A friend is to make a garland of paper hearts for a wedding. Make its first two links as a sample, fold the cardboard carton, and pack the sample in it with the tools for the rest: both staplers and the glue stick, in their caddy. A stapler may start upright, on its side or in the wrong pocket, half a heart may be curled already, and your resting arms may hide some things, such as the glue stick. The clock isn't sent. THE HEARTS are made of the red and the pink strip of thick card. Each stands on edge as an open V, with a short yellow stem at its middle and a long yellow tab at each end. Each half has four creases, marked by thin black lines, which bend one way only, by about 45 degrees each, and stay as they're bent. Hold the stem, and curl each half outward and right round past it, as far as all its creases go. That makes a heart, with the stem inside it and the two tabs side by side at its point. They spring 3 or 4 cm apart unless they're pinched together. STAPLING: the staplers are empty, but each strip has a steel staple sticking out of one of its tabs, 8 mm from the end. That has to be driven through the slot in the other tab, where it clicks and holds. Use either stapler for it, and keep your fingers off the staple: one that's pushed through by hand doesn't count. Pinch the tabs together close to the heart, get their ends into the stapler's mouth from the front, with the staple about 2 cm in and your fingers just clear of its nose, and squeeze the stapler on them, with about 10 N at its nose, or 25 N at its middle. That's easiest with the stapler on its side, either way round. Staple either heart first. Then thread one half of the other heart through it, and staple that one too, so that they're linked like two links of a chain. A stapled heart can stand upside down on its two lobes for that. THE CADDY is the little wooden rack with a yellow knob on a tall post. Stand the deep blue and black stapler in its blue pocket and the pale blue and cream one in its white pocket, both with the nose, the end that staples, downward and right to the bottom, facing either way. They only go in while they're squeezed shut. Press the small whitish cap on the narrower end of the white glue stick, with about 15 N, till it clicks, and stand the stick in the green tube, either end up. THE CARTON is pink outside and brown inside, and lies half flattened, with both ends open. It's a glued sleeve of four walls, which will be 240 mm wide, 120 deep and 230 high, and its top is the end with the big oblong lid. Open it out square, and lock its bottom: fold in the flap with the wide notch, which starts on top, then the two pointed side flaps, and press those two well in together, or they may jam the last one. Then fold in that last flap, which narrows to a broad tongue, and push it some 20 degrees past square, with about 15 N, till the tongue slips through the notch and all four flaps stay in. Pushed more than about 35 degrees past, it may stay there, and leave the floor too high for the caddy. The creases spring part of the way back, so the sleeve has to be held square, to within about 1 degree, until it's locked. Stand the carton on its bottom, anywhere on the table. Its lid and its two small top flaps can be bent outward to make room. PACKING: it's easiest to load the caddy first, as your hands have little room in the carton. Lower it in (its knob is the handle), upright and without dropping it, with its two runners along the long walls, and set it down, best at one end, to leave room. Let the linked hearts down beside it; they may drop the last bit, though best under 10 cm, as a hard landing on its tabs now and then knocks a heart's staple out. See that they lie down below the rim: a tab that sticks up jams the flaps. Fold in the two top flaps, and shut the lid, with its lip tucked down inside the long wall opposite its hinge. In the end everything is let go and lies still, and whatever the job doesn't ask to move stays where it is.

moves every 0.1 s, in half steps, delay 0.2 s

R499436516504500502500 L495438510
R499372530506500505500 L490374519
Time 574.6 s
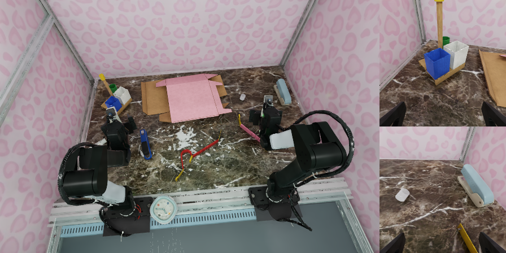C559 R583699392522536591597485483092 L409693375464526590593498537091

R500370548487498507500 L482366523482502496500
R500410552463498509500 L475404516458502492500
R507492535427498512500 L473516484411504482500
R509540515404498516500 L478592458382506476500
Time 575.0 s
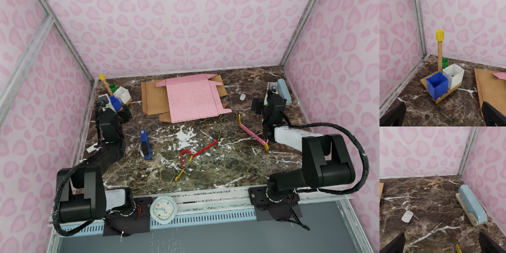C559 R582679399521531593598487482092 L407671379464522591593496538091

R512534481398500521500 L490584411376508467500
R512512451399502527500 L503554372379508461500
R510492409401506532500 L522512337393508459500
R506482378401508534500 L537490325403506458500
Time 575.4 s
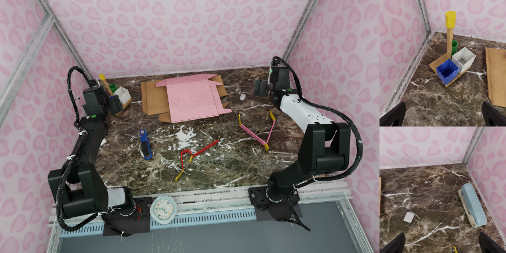C559 R584674408517563576599488487092 L400671378468562572592503538091

R499492369413508529500 L544500339421506461500
R495500375426508526500 L544504361435504466500
R491528393440506517500 L539526395448504475500
R493542417453504512500 L531534424461504483500
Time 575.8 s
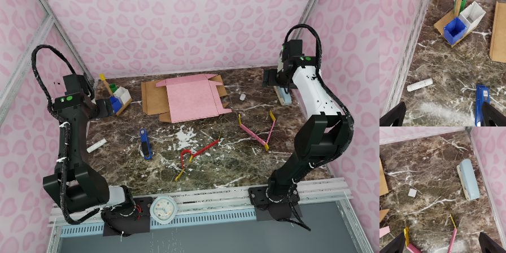C559 R587666400510587549599496487092 L401666360481588544593502537091

R495536443467504507500 L520530452473504488500
R497524466479504506500 L513520469483502492500
R498518476486504505500 L510516477486502495500
R500516480488504503500 L508512481488502495500
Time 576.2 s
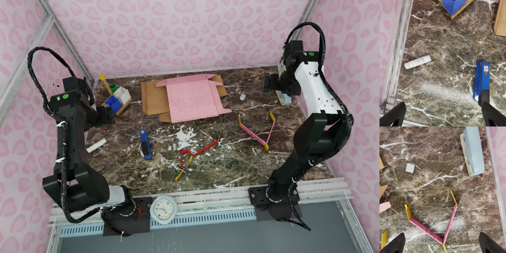C559 R586668391506595532599498486092 L405668351488594531593500536091

R500514482490504503500 L506512482490502495500
R500514482490504503500 L506512482490502497500
R500514482490502503500 L505510484490502497500
R499512484490502503500 L505510484490502497500
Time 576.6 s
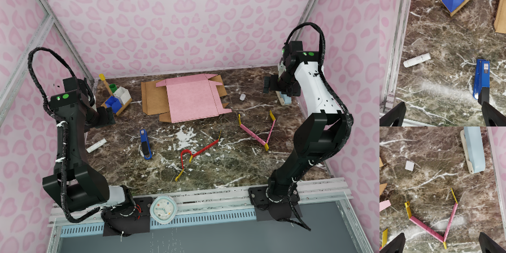C559 R586669390506595531599498486092 L405669350489595530593500535091

R499512484490502503500 L505510484490502497500
R499512484490502503500 L505510484490502497500
R499512484490502503500 L505510484490502497500
R499512484490502503500 L505510484490502497500
R501510486492502503500 L505508486492500497500
R501506490494502501500 L503506490
R501504494 L501502494
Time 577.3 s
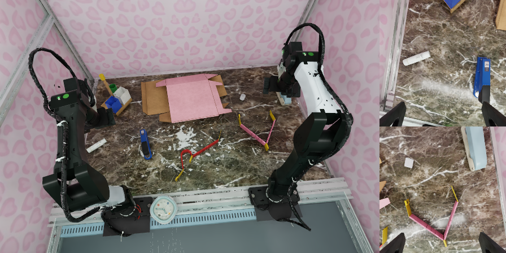C559 R586670389505596528599499486092 L405669349490596527594500535091

L500502496
hold
hold
hold
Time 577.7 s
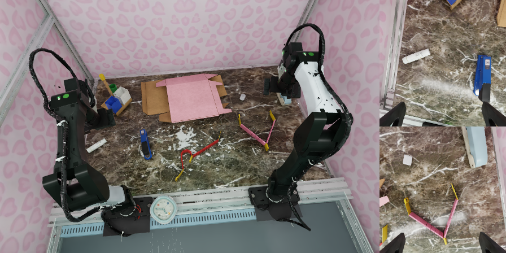C559 R586670388505596527599499485092 L406670348490596526594500535091

R480518540501506508486 L482526500492524505489
R461534581503510514486 L463550505485550513489
R444558612502514520478 L449570510483570517482
R431564623504514524485 L444572517484584519488
R424564618504516526479 L442566523488590519482
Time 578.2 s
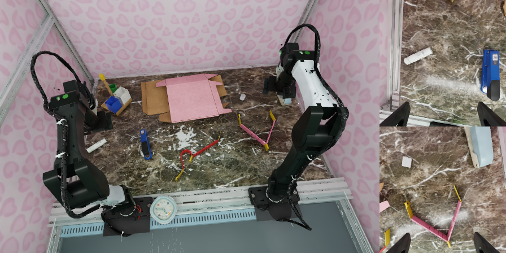C559 R584676393503597523598502481075 L403675347491597521597504524078

R424560618504518526487 L439562527488594517488
R424560616502518526493 L439564527489596515486
R424564612498518526500 L440568525489596513492
R434550587498514522500 L433558530493598515500
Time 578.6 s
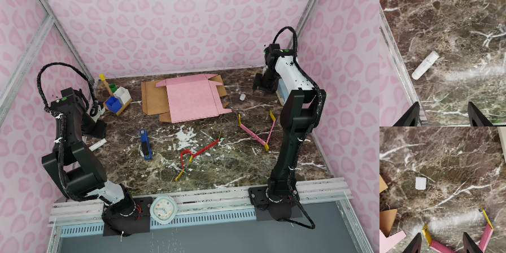C559 R575691411494598519595512473051 L394687349493599513598509483056

R445538561496512518500 L428546540496598518500
R462522517493508511500 L437534537499584514500
R476512496491504507500 L449524536501570512500
R483504486494500503500 L472516518499546508500
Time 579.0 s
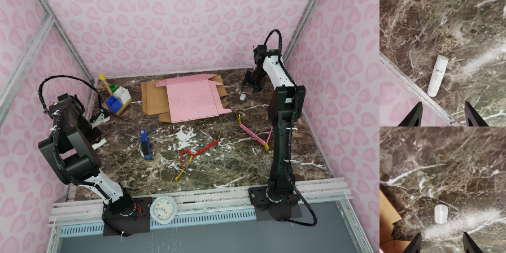C559 R567702425486597517591520465051 L385698351495600508581509442050

R485500491 L492516501498528504500
R487500493 L498508498498514502500
R487500493 L500506496498506500500
R486500495
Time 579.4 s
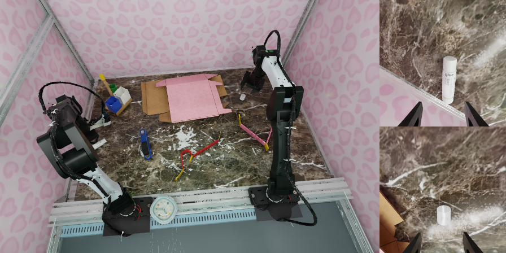C559 R566703425485598515590520462051 L381702353494600508565510425050

R486496497
R486494497
R486494497
R486494497
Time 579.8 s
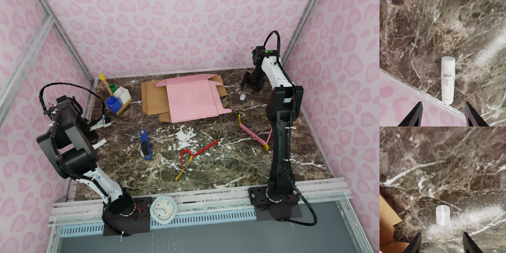C559 R566704424485598514590520462051 L381702353495600508564509424050

R486494497
R486494497
R488494497
R490496497
R496496500
R500496500
R500494500
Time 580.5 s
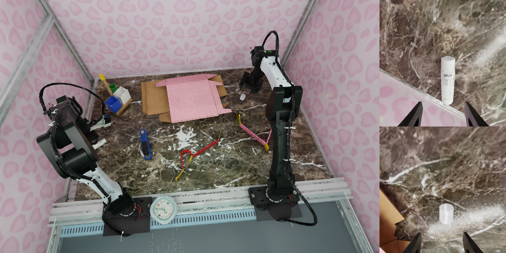C559 R564704424484598514591520463051 L381703353495600508564509424050

R500494500
R500494500
R500494500
R500494500
R500494500
R500494500
R500494500
R497510506498502500500 L500528500
R495524512494502499500 L500550500
R493526511 L500552500
R494542503492502499500 L495542506
R497550490488502499500 L491526511504500504500
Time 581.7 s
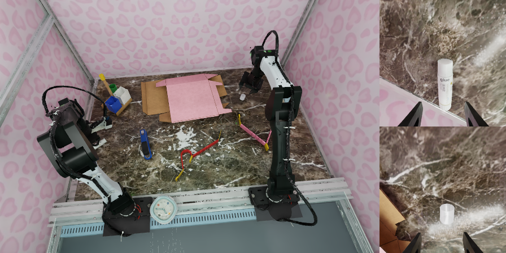C559 R564704425484598514590520463051 L382707352496600506564507423050

R499550490488502499500 L493522509504500504500
R501552494490502499500 L495522508
R501552494490502499500 L497520506
R501548494492502499500 L497516506
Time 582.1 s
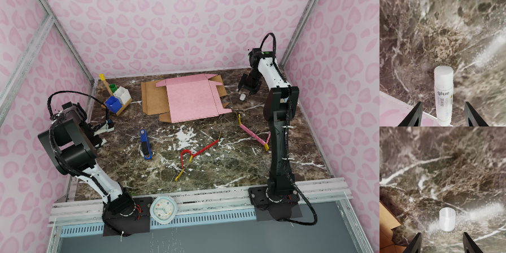C559 R563708424484598510590519461051 L381713352495600506564508423050

R500540498 L500512504
R500536500 L500512504
R500534504 L500514504
R500534504 L500518504
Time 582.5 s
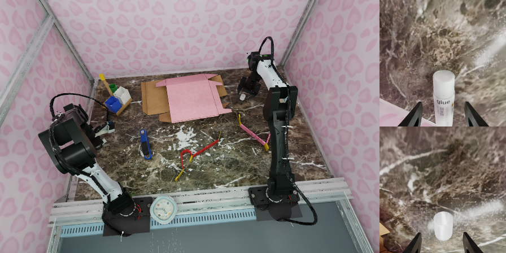C559 R563713423484599507590517461051 L381715352495600506564508423050

R500530504 L500514502
R500526504 L500508502
R500522502498500500460 L500502504502500500460
R500522500498500500460 L500500504502500500460
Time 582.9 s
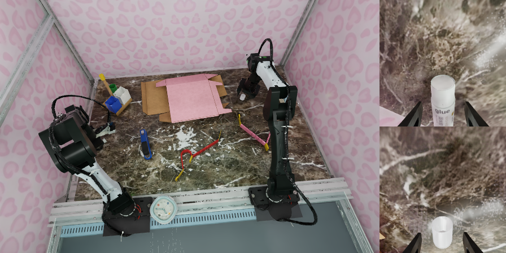C559 R563715423484598507590517460051 L381717352495600506564508423050

R500522500496500500469 L502500502502500500469
R500520500496500500478 L502500502502500500478
R500522500496500500478 L502500502502500500478
R500520500496500500478 L502500502502500500478
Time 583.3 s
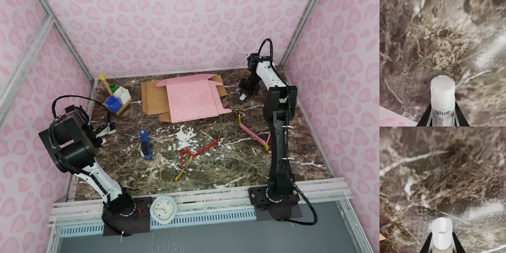C559 R563715423484598508590517461023 L381717352494600506564508424023

R500520500
R500520500
R500520500
R500520500
R500520500
R500520500
R500520500
R500520500
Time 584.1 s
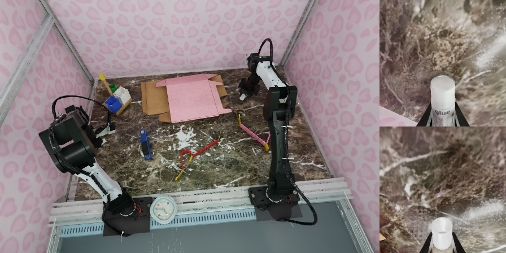C559 R563715423484598508590517461023 L381717352494600507564509424023

R500520500
R500520500
R500520500
R500520500
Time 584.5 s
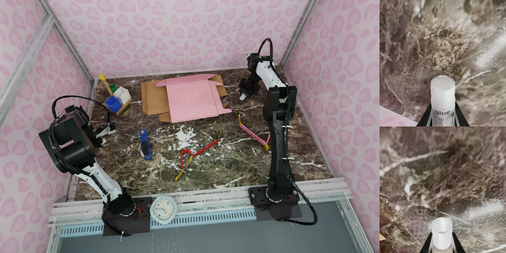C559 R563715423484599507590517460023 L381717352494600507564509424023

R500520500
R500452502512500501490 L493428511508500505490
R500384502524500502490 L484358523515500509490
R490354499532490503490 L501332532518500506490
R478326500540482501490 L519334536520498500490
R458326496546464502490 L562394527509496485490
R445346491546450500490 L594446524499496470490
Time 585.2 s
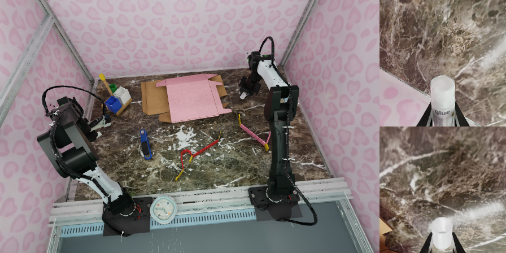C559 R563709423484598511591519462023 L379702356491599514563517424023

R431380484547434496490 L626488527493492459490
R421404481549422492490 L642510528492488451490
R418412477553414491490 L650512529492484449490
R414406478559412491490 L652502531492482449490
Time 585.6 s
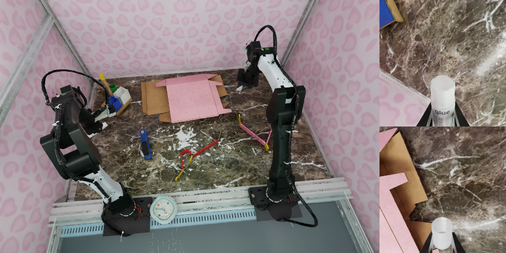C559 R554693421480595522596524488023 L393694361503599516565510424023

R418398479565410492490 L652488525492480451490
R418396477569410492490 L653482521490480451490
R420398471571412492490 L654478511484480450490
R423402467571412492490 L654476501478480450490
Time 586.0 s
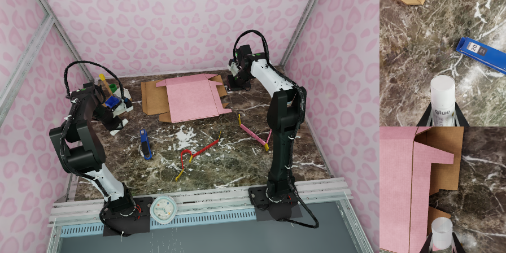C559 R540690414473592527593518533023 L416695366525596513568493427023

R425404461573412492490 L653474491472482449490
R427406460575414492490 L654470485470482451490
R430408452577416493490 L653464475466484453490
R430408448579416493490 L651460469462484455490
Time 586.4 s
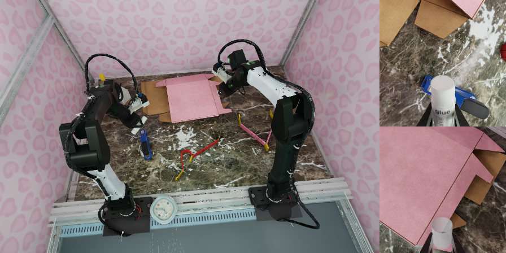C559 R529685405463587534570502571023 L440693366544589508568472432023

R435410444581418493490 L648458457456486456490
R437410442581418495490 L643456450449486457490
R443414439583420495490 L640452440445488459490
R445418435585422495490 L636448433441490461490
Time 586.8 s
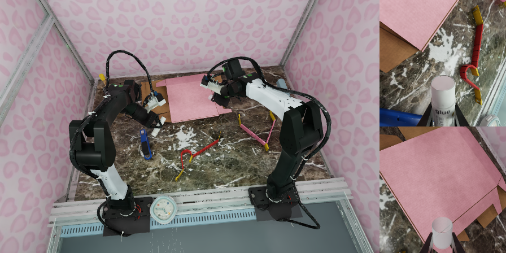C559 R518682394453580538534477591023 L463689361561579496562449441023

R450422429587424495490 L631444425437492464490
R452424428587424497490 L625442418432494468490
R458424426588426500490 L601448428438496475490
R462428424590428500490 L577452442447496481490
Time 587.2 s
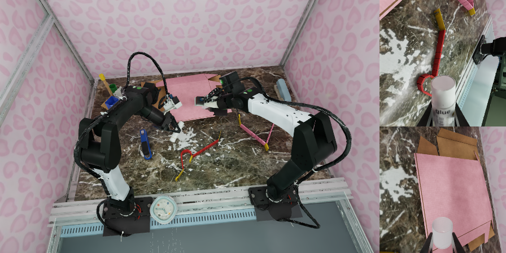C559 R511680380442572539495449586023 L484684351573565479553427457023

R467432421592430502490 L543464468463494487490
R469434419594432504490 L523472484477494490490
R475434436584444507490 L513478493485496493490
R480434452572454508490 L510482495488498495490
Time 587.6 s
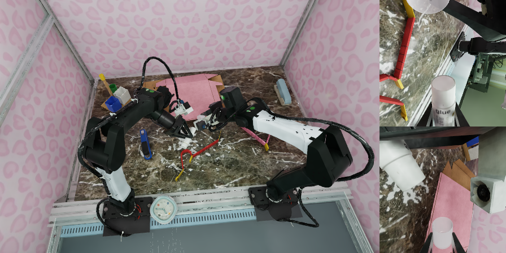C559 R506680366431562537464426557023 L494680343577554467548416474023

R483450483549472508490 L508482495490500495490
R486470499532484507490 L508484495492500495490
R492474503521492508490 L508484497493500493490
R494474503515494507490 L508484497495500494490
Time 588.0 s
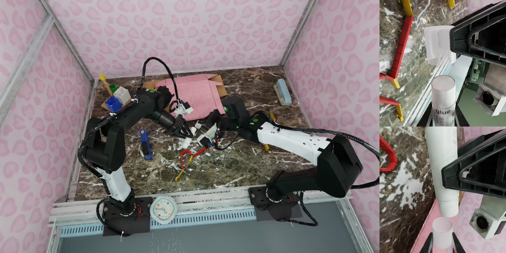C559 R504679358424555535453417529023 L495679342578553466548415477023

R496468502515496509490 L508484497495500494490
R496464502513498511490 L508484497495500494490
R496464502513498511490 L508484497495500494490
R496464502513498511490 L508484497494500495490
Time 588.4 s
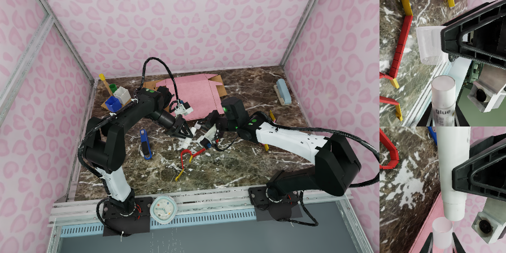C559 R503680358424555534451417526023 L495679342578553466548415477023

R496464502513498511490 L508484497494500495490
R496464502511498511490 L508484497494500495490
R496466500511498511490 L508484497495500494490
R498466500511498511490 L508484497495500494490
R498466502511498511490 L508486499496500496490
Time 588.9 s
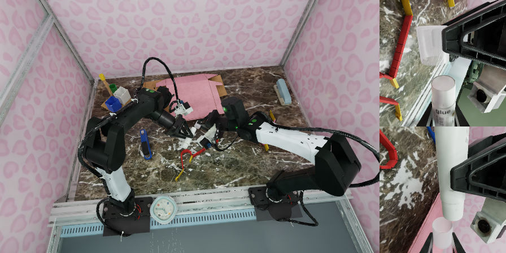C559 R503680358424555534451416525023 L495679342578553466548415478023

R498466502511498511490 L506488499
R498466502511498509490 L506488499
R498466502513500509490 L506488499
R498466502513500509490 L506488499
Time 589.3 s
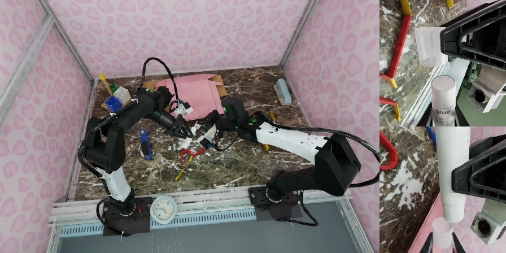C559 R503680358423555534451416525023 L495679342578552466547414479023

R498466502511500509490 L506488499
R500466504511500509490 L506488499
R500466504511500509490 L506490501
R500466504511500509490 L504492502
R500466504511500509490 L502494502
R500466504511500509490 L502494502
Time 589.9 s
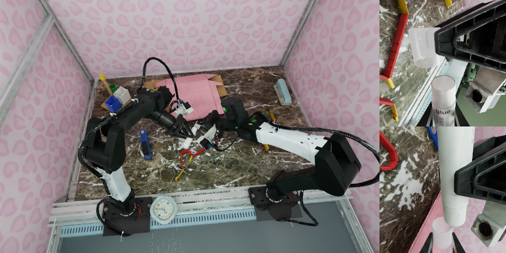C559 R503680358423555534451416525023 L495678342579551465546414479023

R500466504511500509490 L502494502
R500470504511500509490 L502494504
R500478502507500507490 L502494504
R502490502 L502496502
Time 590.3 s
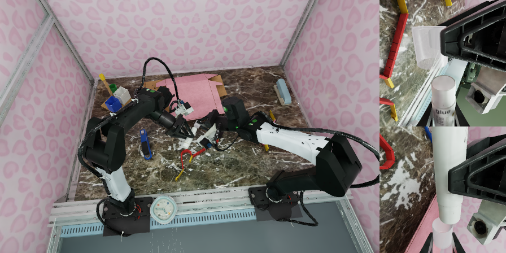C559 R502677358422552535453415523023 L495678342579551465546414480023

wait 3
R499498492
R495498486
R495498484
R494498481
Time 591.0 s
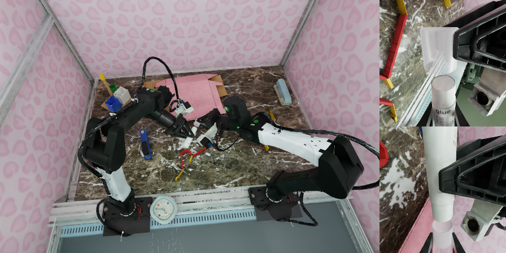C559 R502675358421550536455413521023 L496677342579550465546414480023

R495500484
R495502486
R493502483498506500490
R493500485498506500490
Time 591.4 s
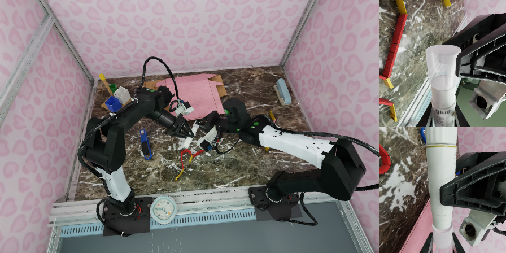C559 R501675355420550535454413519022 L496677342579550465546414480023

R493500485498506502490
R493500485498508502490
R493500487498506502490
R495500488498506500490
